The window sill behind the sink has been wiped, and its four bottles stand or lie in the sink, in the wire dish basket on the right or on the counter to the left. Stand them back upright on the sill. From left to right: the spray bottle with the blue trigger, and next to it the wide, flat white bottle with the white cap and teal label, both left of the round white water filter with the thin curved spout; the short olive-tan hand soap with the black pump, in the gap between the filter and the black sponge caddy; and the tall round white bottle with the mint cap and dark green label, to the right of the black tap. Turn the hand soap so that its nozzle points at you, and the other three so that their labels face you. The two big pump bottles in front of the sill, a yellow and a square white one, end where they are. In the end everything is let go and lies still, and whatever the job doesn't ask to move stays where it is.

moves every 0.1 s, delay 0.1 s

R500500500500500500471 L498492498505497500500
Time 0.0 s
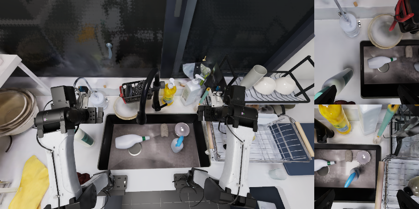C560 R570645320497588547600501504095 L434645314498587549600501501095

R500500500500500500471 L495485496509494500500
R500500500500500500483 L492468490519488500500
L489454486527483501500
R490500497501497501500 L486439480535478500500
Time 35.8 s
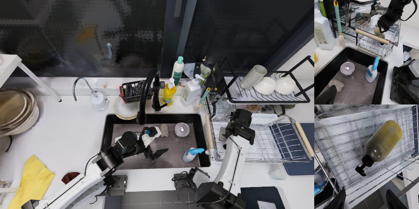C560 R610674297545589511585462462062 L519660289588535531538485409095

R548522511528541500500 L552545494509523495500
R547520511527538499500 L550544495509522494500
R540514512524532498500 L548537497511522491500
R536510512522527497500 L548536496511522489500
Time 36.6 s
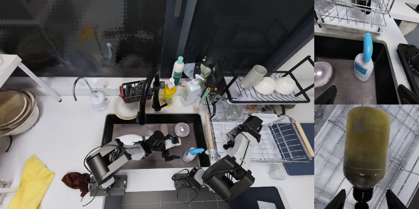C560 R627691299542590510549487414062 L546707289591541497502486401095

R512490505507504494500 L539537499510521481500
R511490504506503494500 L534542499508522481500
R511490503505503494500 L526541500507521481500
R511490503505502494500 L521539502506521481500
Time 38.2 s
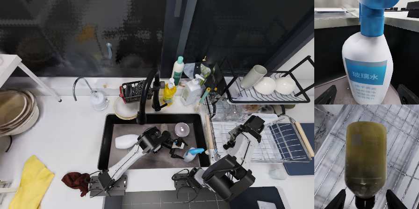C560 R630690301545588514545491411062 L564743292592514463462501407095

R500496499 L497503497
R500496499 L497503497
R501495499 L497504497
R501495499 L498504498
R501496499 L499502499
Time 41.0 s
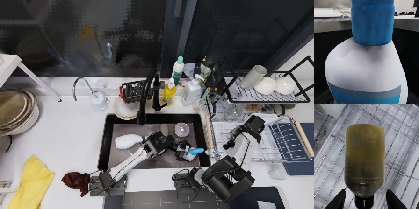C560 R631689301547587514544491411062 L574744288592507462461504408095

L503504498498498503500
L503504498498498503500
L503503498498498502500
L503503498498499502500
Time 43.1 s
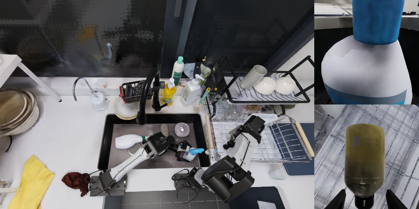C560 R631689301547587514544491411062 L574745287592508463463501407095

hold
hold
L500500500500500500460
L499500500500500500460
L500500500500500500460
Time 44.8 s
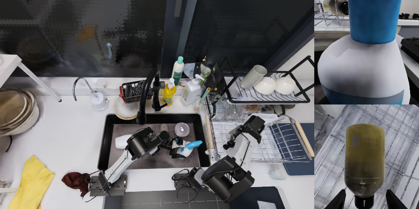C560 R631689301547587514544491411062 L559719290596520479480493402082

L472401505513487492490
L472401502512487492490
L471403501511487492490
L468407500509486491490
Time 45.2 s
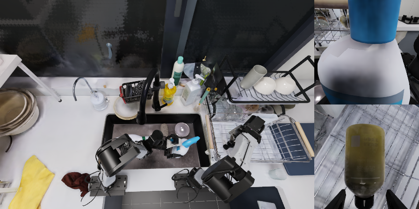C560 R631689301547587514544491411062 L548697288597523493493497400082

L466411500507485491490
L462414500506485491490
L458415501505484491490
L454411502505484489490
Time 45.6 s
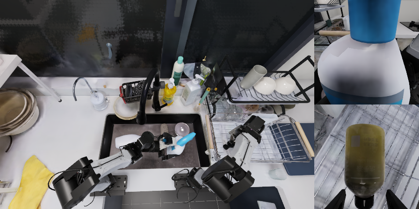C560 R631689301547587514544491411062 L537676286597522507507500400082

L451409502505484488490
L447412502505484489490
L445410502505483488490
L442409501507483488490
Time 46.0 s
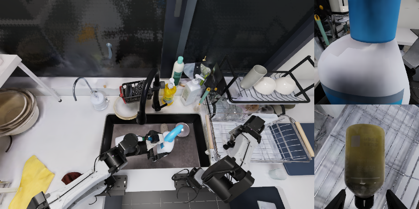C560 R631689301547587514544491411062 L521659286595521523524498403082

L441411499508482488490
L441416502508481490490
L441420503509481491490
L444424510510479493490
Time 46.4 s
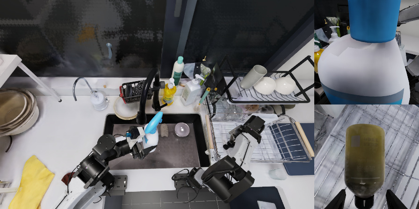C560 R631689301547587514544491411062 L502642289588518545546495412082

L448427513511479495490
L452429516512481496490
L453429520514481498490
L454428523516482499490
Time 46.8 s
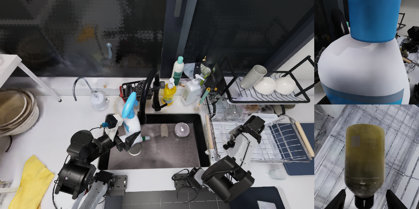C560 R631689301547587514544491411062 L482629299570520569571491430082

L456427523518483501490
L456425524521485503490
L455423526523486504490
L454421527525487506490
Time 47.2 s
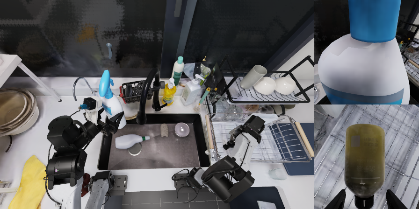C560 R631689301547587514544491411062 L464619312549522584587489452082

L455418528527487508490
L454417529529488509490
L452416529529488510490
L449414527530487511490
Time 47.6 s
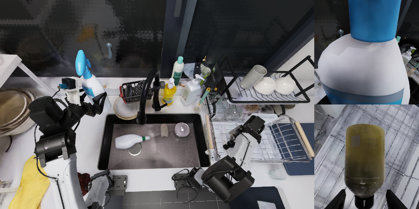C560 R631689301547587514544491411062 L445613328532522592595489469082

L449413528530486512490
L449415528530487513490
L448416527529487514490
L447419527529487514490
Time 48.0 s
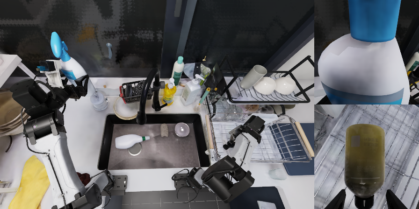C560 R631689301547587514544491411062 L425607342517517597598491484082

L447420526529487515490
L449424525528487515490
L450426524528487515490
L451433524528487515490
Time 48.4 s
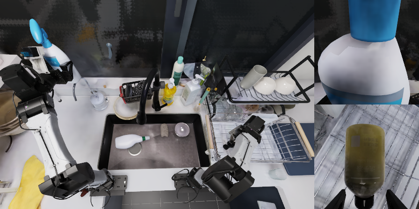C560 R631689301547587514544491411062 L404606357504514599600492497082

L452437523527487516490
L454444522527487516490
L455447521526487517490
L457451519526488517490
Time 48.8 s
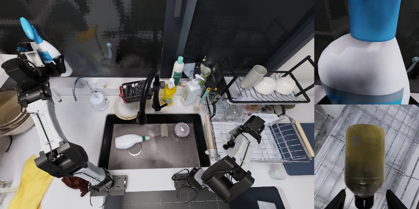C560 R631689301547587514544491411062 L387614372491513599599493510082

L458451518526488518490
L459452517526488519490
L460451517526487520490
L463447515527488521490
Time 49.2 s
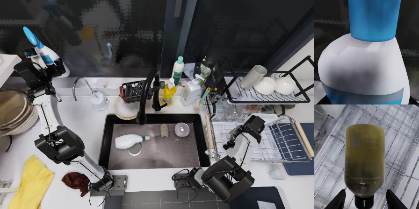C560 R631689301547587514544491411062 L372631383480515597598494521082

L465442512527488521490
L471436508527490521490
L476431505526492521490
L483422500526494521490
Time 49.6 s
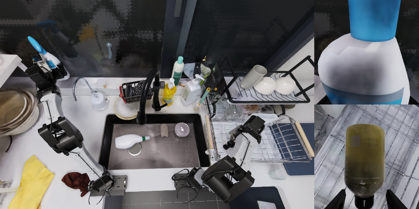C560 R631689301547587514544491411062 L360647392471516594595495531082

L488417497525495521490
L493407492525497520490
L497401491526498520490
L498397490526499520490
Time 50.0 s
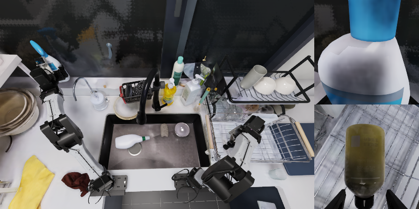C560 R631689301547587514544491411062 L357654394467517593594496534082

L499398489525499520490
L499401489525499519490
L500404489524499519490
L500405489524499519490
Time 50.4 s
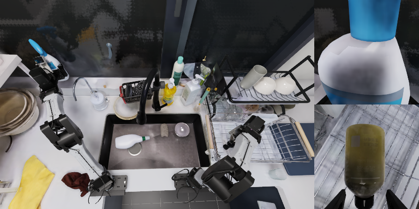C560 R631689301547587514544491411062 L356652394467515593594497534082

L500405489524499519490
L496411490525498519490
L492417492526497520490
L486428494527496520490
L480439495528494520490
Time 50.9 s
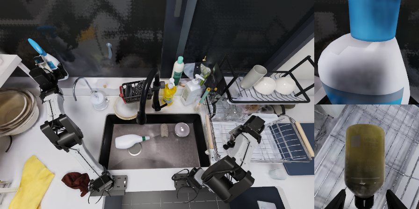C560 R631689301547587514544491411062 L356651395466511593594498534082

L478439497528492521490
L478433498528490522490
L482431496527491522490
L487424494527493523490
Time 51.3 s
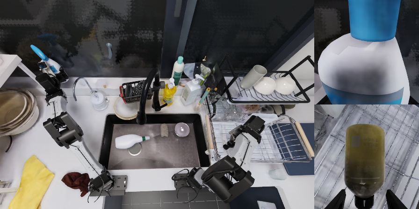C560 R631689301547587514544491411062 L349664398460509591592499540082

L493424492525496522490
L497428492523498520490
L499440493519499516490
L499456495515499512490
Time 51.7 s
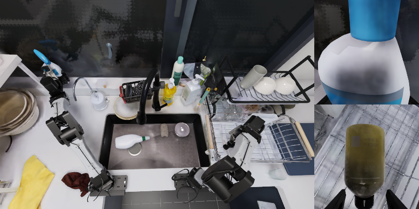C560 R631689301547587514544491411062 L346670399457507590590501543082

L500477498509500507490
L500492500504500504490
L502511500499501499490
L503533499493501495490
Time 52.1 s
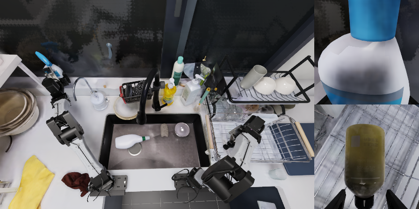C560 R631689301547587514544491411062 L346674399457508590590501543082

L501532498493501495490
L501531498493500496490
L501531498493501496490
L501531498493501496490
L501531498493501496490
L501531498493501496490
L501531498493501496490
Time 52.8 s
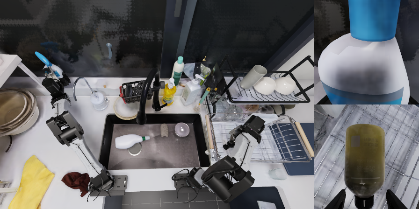C560 R631689301547587514544491411062 L346674399457507590590501543082

L501531498493501496490
R499500500500500500533 L499501497499500500514
R499500500500500500533 L497472496506500504513
R500504501499500501518 L497473497506500504512
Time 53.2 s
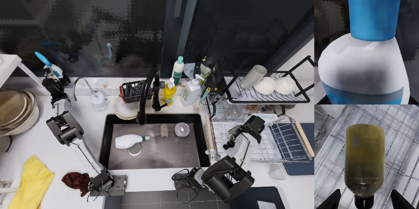C560 R631689301547587514544491411086 L346674399457508590590500543088

R501508502498500501500 L498468498507500505500
R503515503497500500500 L502465493508500505500
R505521504496501500500 L504462487508500506500
R510528503496501500500 L509461475508500506500
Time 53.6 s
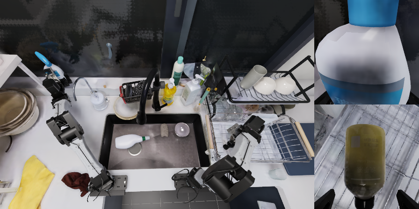C560 R631690301547587514544491411094 L347677398457510590590500543093

R513530502496501500500 L512449466510500507500
R515528502 L515435456513501509500
R516525501 L517427451515501511500
R514520501 L517433454514501511500
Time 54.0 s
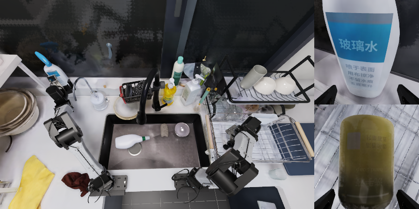C560 R633698302545588511544489411094 L352683388457516589590499543094

R512516502 L517443461512501510500
R508512503500500499500 L513452474511501508500
R506509503 L510460482509501507500
R504508501 L504459490509501507500
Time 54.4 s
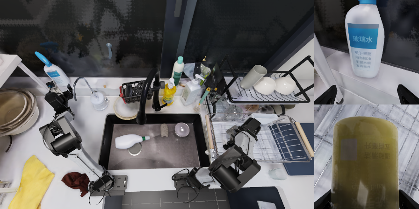C560 R636701303547588512543489411094 L358680376457514589590499543094

R502508500 L501457493509501508500
R501508499 L499453496510501508500
R501508499 L499453496510500508500
R501508499 L498453496510500508500
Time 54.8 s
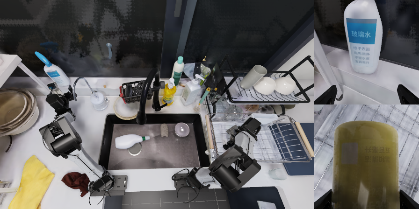C560 R637701303547587512543489410094 L359681375458515590590499543094

R501508499 L498453496510500508500
R501508499 L498453496510500508500
R501508499 L498453496510500508500
R501507499 L498453496510500508500
R500506498 L498458496509500507500
R501504499 L499471497506500505500
R501504499 L500489499502500502500
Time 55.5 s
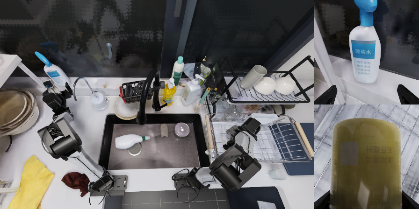C560 R637702303547588512543489410094 L359670374457506590590500543094

R500504499
R500504498 L500505501
R500504498 L500505501
R500504499 L500505501
R500504499 L500505501
R500504499 L500505501
R500504499 L500505501
R500504499 L500505501
R500504499 L500505501
R500503499 L500505501
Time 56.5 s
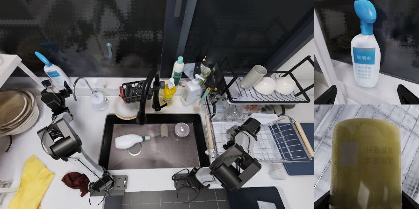C560 R637703303547588512543489410094 L359668374457504590590501543094

R500502498 L500504501
L500504501
L500504501
L500503501
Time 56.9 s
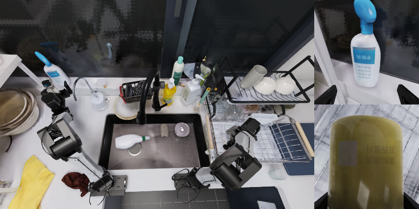C560 R637703303546588511543488411094 L359668374457504590590501543094

L500503501
R500500499500500500460 L503505495497502500500
R500500500500500500460 L506507488495504499500
R500500500500500500460 L513509476491507499500
R500500500500500500460 L518506466489509499500
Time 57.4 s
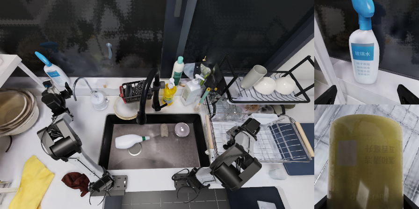C560 R637703303546588511543488411087 L360671372459508591591502541094

R503485502501500498460 L526500458488512500500
R506470504503500495490 L533500455488515501500
R508448505504500493490 L538505452487517500500
R511427507505500491490 L541511452486518499500
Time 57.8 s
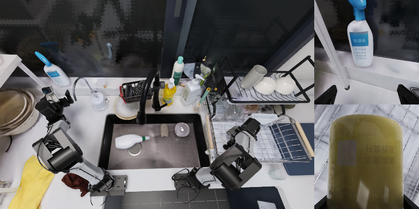C560 R637703303545588510544488411087 L366670359468518593595506532094

R501413509503495488490 L544512453486517497500
R489407510499490486490 L547512454486517497500
R469413505494483486490 L553507459486516496500
R454422502489478489490 L556504463486515495500
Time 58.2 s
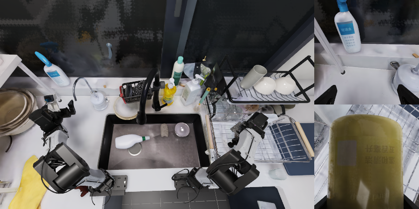C560 R635685304549587511548484414087 L378670344481529594598508517094

R448429497487475489490 L560501469485513494500
R448431494488475487490 L562501473484511493500
R447434494489473485490 L562501476483509493500
R446437494491473485490 L561499478483508494500
